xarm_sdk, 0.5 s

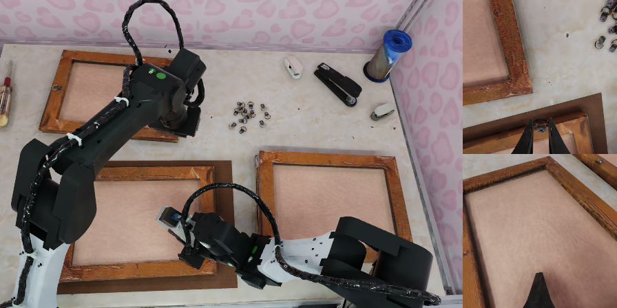R 195 58 38, 37 70 -60, 88 -47 0, 0. L 423 45 98, 21 -11 -97, -26 -96 5, 17. Camera -8 11 863, 43 -10 -90, -4 -100 9
right.set_servo_cartesian([195.0, 57.8, 37.9, -179.9, -52.8, 61.9])
right.set_gripper_position(0)
left.set_servo_cartesian([423.2, 44.7, 98.0, 177.0, -13.1, -14.4])
left.set_gripper_position(154)

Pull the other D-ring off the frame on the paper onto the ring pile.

right.set_servo_cartesian([185.0, 39.4, 16.5, -179.7, -49.5, 61.8])
left.set_servo_cartesian([511.6, -68.4, 67.3, 180.9, -31.9, -36.6])
left.set_gripper_position(0)
